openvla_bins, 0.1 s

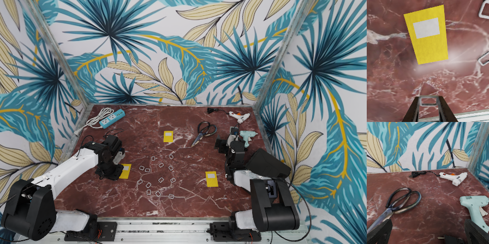R 228 79 908, 7 -56 82, 100 9 -2, 92. L -320 258 827, -3 63 78, 97 21 -13, 24. Camera 882, 2 -63 -77

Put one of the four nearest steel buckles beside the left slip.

128 128 128 128 128 128 255 115 123 138 126 118 118 0
